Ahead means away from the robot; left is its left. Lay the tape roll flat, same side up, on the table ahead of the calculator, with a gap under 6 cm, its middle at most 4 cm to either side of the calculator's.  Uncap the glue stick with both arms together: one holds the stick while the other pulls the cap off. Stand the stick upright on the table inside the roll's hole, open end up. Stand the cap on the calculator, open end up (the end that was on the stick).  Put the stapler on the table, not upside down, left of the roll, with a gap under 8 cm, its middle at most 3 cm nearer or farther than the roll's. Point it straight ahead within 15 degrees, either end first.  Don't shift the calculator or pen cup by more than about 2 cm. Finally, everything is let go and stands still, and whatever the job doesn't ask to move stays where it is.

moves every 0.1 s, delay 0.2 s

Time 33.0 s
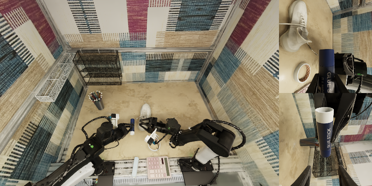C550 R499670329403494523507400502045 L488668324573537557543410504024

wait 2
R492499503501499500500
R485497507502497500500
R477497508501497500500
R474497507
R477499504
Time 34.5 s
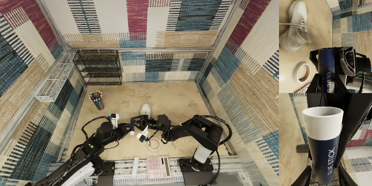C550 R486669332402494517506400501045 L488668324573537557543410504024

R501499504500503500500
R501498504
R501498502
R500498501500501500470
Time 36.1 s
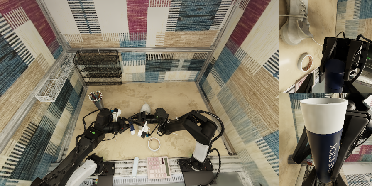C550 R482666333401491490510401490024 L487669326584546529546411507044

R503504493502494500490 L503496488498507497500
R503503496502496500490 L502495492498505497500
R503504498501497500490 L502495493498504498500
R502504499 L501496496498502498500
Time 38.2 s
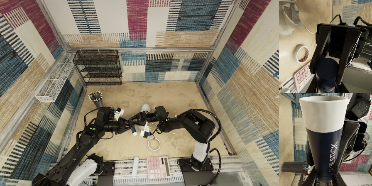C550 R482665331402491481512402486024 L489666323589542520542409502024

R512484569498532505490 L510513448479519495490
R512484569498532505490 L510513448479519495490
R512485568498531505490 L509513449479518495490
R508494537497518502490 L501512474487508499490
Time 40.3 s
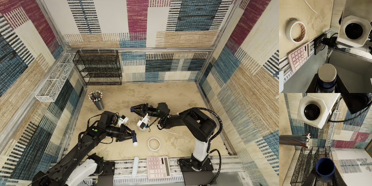C550 R485662350402487512511402484024 L492670309592539496539409512024

R500498499
hold
hold
hold
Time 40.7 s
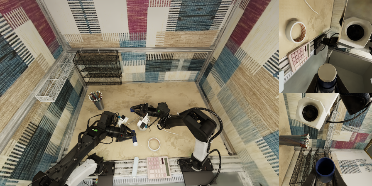C550 R485661350402487511511402483024 L492670309592539496539409512024

R510503497499499500490 L491495500
R520505493498499499490 L481491501
R526512482491497495490 L482490499507503499490
R527519473485496491490 L488490494513507497490
R523524466480494488490 L496494488517512496490
R520532465476493485490 L499495489520512495490
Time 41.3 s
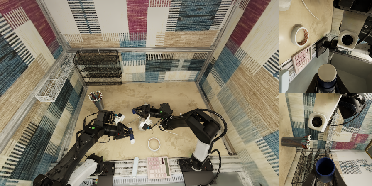C550 R491661345401489508510401487024 L487668312591541501540409505024

R519540464472493482490 L502496492522512495490
R518544464470493481490 L504497493523512494490
R519546462469493480490 L507501494523512494490
R518547460469492480490 L509504494523512495490
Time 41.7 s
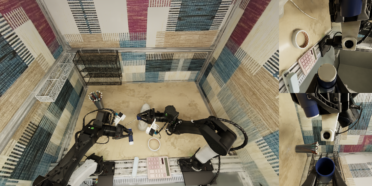C550 R497663335400499504501400502024 L487668310592539500539409485025

R519549458469492479490 L512505494524512495490
R520549457468492479490 L514505495525512495490
R521549456468492479490 L516508497526511495490
R522548455468492479490 L517510500527510496490
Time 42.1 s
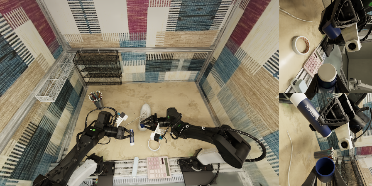C550 R502670323401515495484405526024 L490670309593536498532415458024

R523548454467492478490 L519511502527509496490
R523547452467491478490 L520511504527509496490
R524546451467491478490 L522513505527508497490
R525546450467491478490 L524514506528508496490
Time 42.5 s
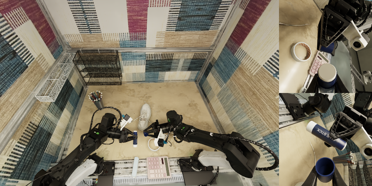C550 R507676314405526485470414542024 L495673308594535495525425439024

R527544449467492479490 L525514506529508496490
R527542448467492479490 L526514507529507496490
R528540448467491479490 L528513507530507495490
R527537449467491479490 L530513507530507495490
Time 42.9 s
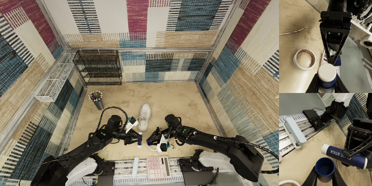C550 R513685300412537469452435559024 L503680308593535492515443419024

R528536449467491479490 L531514507530507495490
R528535449467492480490 L531513507530506494490
R524529459473494483490 L522507507524504494490
R523525463475495484490 L519504507522503494490
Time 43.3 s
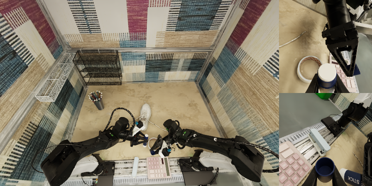C550 R517690290420540456440454566024 L511686308593536491507461408025

R520521467477495486490 L518502506520503494490
R521522467477495486490 L519505504518504496490
R520521469478495487490 L517504503515503496490
R518517473481496488490 L515499505514502496490
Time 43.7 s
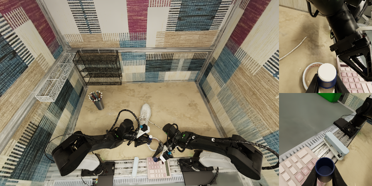C550 R522696281427541445433472569024 L517691309593536492500479402024

R517515475483496489490 L515494506513502495490
R516513478484497490490 L514493506511501495490
R516513479484497491490 L513493506510501495490
R516513479484497491490 L512494505509501496490
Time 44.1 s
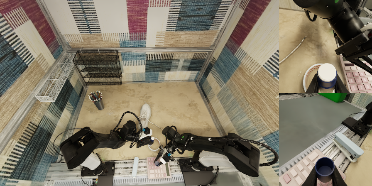C550 R523698278431540440430481569024 L520694309593536492497487401024

R515512479485497492490 L513495505509501496490
R514510481487497492490 L512494505508501496490
R512509484489498494490 L509493504506501496490
R511508487490498494490 L507492504505500496490
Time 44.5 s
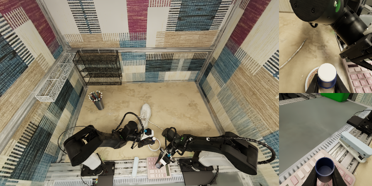C550 R525700274433539437428489569024 L522695309593536493495494400024

R511507488490498494490 L506491504504500496490
R511507488490498494490 L506492504504500497490
R511507488490498495490 L505492503503500497490
R511506489492498495490 L504493502502500498490
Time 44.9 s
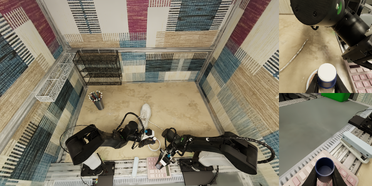C550 R525700274434539436428491569024 L523694309593535493494496400024

R508504493494499497490 L503496501
R504501497497499498490 L502498501
R503501498
R502501499
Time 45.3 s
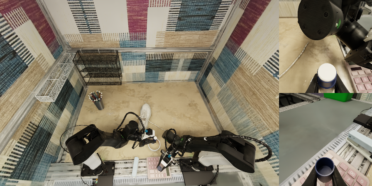C550 R528701271436536432427498568024 L524693310594534494494498400024

hold
hold
hold
hold
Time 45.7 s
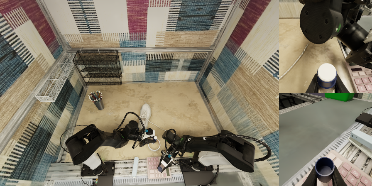C550 R528702271437537431427501568024 L524693310594533494494498400024

hold
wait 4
R496509503 L499509499
R493518505 L499516499500500499490
R493525505 L499524499
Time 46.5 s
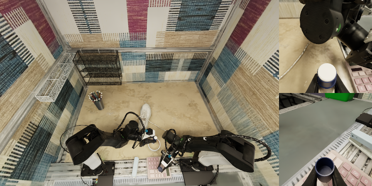C550 R528702271437537431426500568024 L524693310594534494494498400024

R495526504 L498526498
R495519504503501504490 L497522496
R495515504504501505490 L497515497501500497490
R495508504504501505490 L497508497502500496490
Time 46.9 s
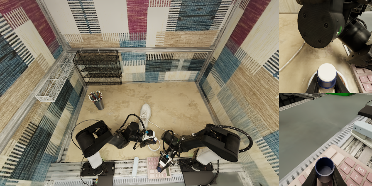C550 R528709271438537430426505568024 L525701311593535494494497400024

R496504503503501504490 L497507497501500497490
R497501502502501502490 L496505496
R498502501 L496503496
R499502501 L495503495
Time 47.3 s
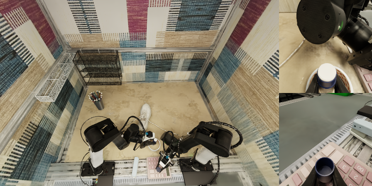C550 R527711272437536432426499568024 L525704311594532494494499400024

R500502501 L494503495
R501502500 L494504495
R501502500 L494504495
R501502500 L495503496
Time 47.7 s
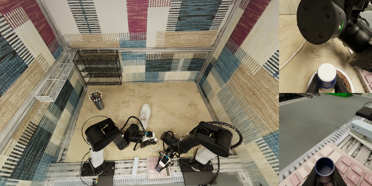C550 R526711272436536432427498568024 L525704311595532495494500400024

L497502497
R500501501500500500521 L497502497499500501524
R500501501500500500521 L498502498499500501524
R500490500501500500515 L495490499499500501518
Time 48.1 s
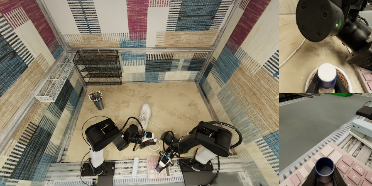C550 R527711272436536432427499568029 L524705310595532495495499400030

R499478500 L494477500
R496468500503499500500 L489464501
R493465501504498497500 L486458501
R486471499508496491500 L475470506498495503506
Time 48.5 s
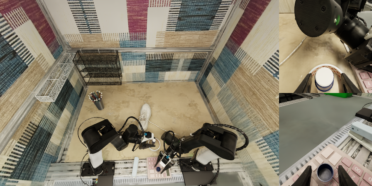C550 R526708272435536433427497568043 L523701310595532494494499400048

R482478498512494486500 L466483509496489506506
R481486498516494484500 L460495511495485508509
R482491501519494483500 L456501513494482508506
R485496503521494483500 L456502517495481508509
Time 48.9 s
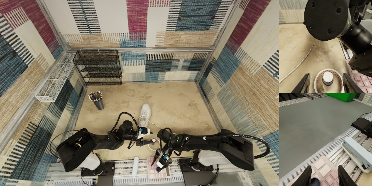C550 R519696272442546433422490561043 L515687312596529502502501400056

R485498504523494484500 L456502519495480508506
R487500505524493485505 L456501519495480508509
R488500506525493486505 L455503517494481508506
R489501508525492486500 L454505515494482508509
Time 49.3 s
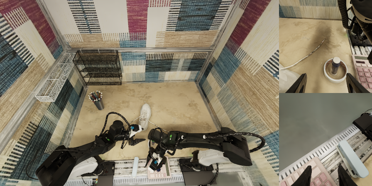C550 R512693272453564439416489554044 L504684317593532518519500402066

R489500509525492487500 L454506514493483508506
R490500509525491487500 L455506513494484507509
R491500509526491487500 L457503512494486507506
R492501510526491487500 L459498510496489506509
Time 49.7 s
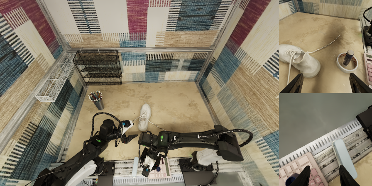C550 R505693272468583454410488542048 L488682324585536539542499409078

R493501511526491488500 L461492510497491504506
R493501512526491488500 L462486510499493503509
R493500512526490488500 L463485509500495503506
R498499510519493491500 L478487503
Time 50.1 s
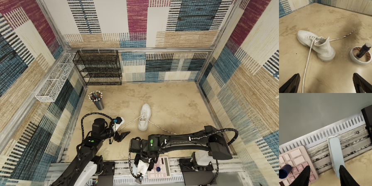C550 R500693273481594472405489530048 L473682330575542551557497418089

R500498511518493491500 L482488501500502501500
R501498511517494491500 L484490500500503500500
R496497509517493492500 L480489503500501500500
R499497507513494494500 L487488501
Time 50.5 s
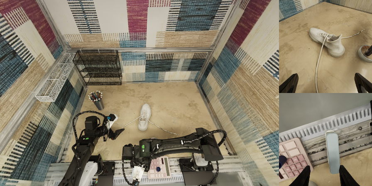C550 R497694274490599488403493522048 L464680333571544555562498422092

R501497507513494494500 L492487500502504500500
R501496508512495494500 L493488500502504500500
R498496507512494495500 L492488501502503499500
R499496506511494495500 L493488500502503499500
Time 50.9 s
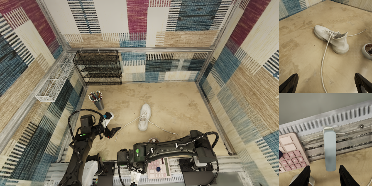C550 R495694275495600497402495517048 L459679334570545555563498422092

R500496506511495495500 L494489499502504499500
R501495505509495495500 L496489499502504499500
R499496506511495494500 L499490498501503499500
R498496507514494493500 L502490497501503499500
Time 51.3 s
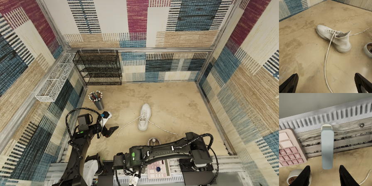C550 R493695275498600505401497513048 L456678335570545556563498422092

R499496506513494494500 L502490497501503498500
R503496506510495495500 L502489498502503498500
R506494507507496496500 L502489498502502498500
R504493507505497497500 L501491499
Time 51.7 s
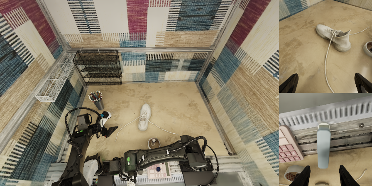C550 R491696275501599512400499510048 L456678335570545555562498422092

R503493506504497498500 L501495499
R503494505504498498500 L500497499
R503496504503498498500
R503497503502499498500
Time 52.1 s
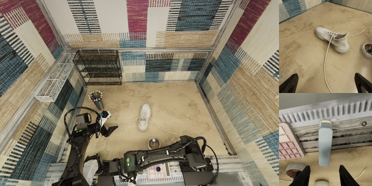C550 R492695276502599516400501508048 L456676335572544554561498421092

R501499501
hold
hold
hold
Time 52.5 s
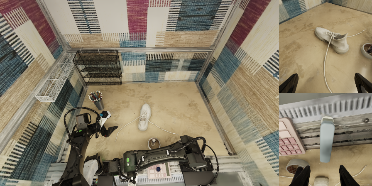C550 R492694277503598518400502507048 L456676335572543554561498421092

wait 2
R498509499500503501500
R497517499500506501500
R497527499500507501500
R499535499500507500500
R500537499500505500500
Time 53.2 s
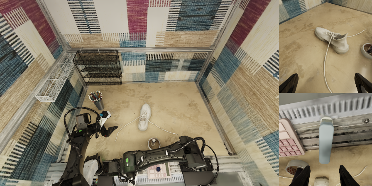C550 R492696276504598518400502509048 L456676335572543554561498421092

R498536499500504501500
R497530499499503502500
R496525500499502503500
R497520500499502503500
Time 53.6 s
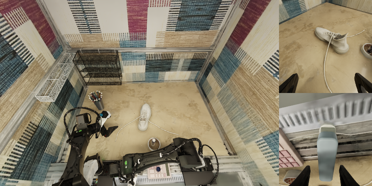C550 R493706276506598518401504512048 L456676335572543554561498421092

R498518500499502502500
R499514500
R500510500
R502507500
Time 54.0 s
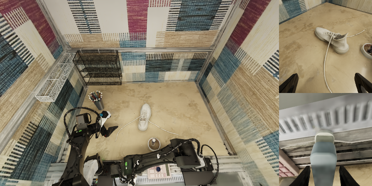C550 R491711276505598518401502512048 L456676335572543554561498421092

R502506501
R503506500
R503506501
R503505500500502500470
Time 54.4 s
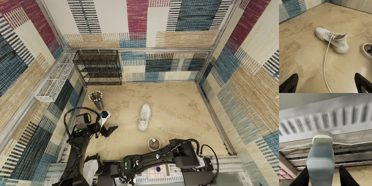C550 R491711276504598518401502512048 L456676335572543554561498421092

R501502500500501500470
R500490500500501501484
R500480500500501501492
R502472509500499501492
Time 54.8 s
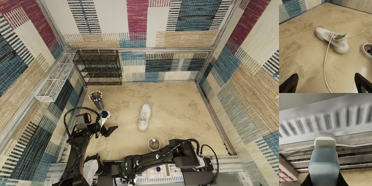C550 R492712276505598518401502513026 L456676335572543554561498421092

R504464517500497501492
R504464528499494502490
R504465537499493503490
R506472541499491504490
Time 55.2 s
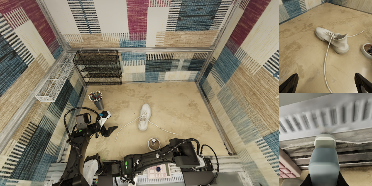C550 R494710279507598518401505513026 L456676335572543554561498421092

R509480540500489502490
R511485538500488501490
R507485538500487503490
R505485539500487504490
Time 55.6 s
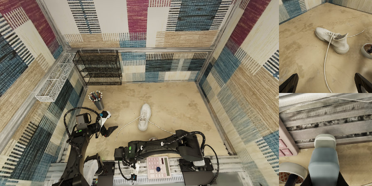C550 R497707293507598517401506509026 L456676335572543554561498421092

R504485539501487505490
R502493532501488505490
R501502525501489504490
R498507515501491504490
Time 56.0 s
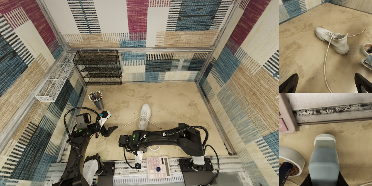C550 R500707306506598516400505501026 L456676335572543554561498421092

R494508508501493505490
R492507503501495505490
R493507502500496504490
R493503502500497503490
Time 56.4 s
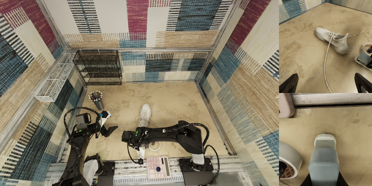C550 R501711309504598517400505497026 L456676335572543554561498421092

R495501501500497502490
R496501500500497502490
R497501500
R497501500
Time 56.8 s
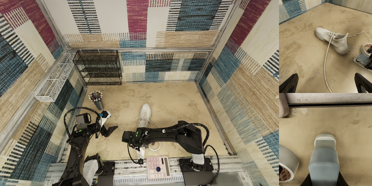C550 R500712309502598518400503496026 L456676335572543554561498421092

R497501499
R498500499499498501524
R498500499499499501524
R499488500499499501517
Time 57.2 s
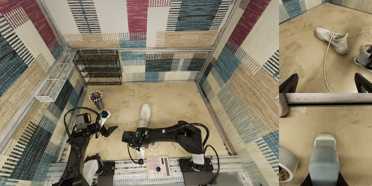C550 R500713309502598518400503494033 L456676335572543554561498421092

R500476499
R500462500
R499448500
R499439501
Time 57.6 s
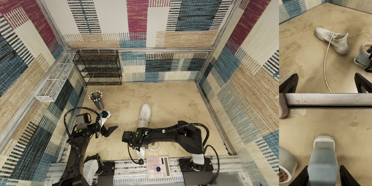C550 R500712309501599516400503493049 L456676335572543554561498421092

R503436500
R506438499500501499523
R510441498500501498523
R511446497500501498533
